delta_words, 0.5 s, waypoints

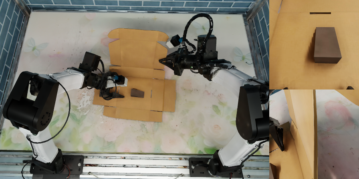R 117 729 408, -86 43 29, 42 26 87, 2. L -52 823 315, 79 61 -4, -7 2 -100, 62. Camera 839, 0 93 36, 100 0 0

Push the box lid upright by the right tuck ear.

R left 8 up 9 near 25 tipaway 13 ccw 4 close 2 L left 7 down 14 near 4 tipnear 1 ccw 1 tipleft 4 close 1
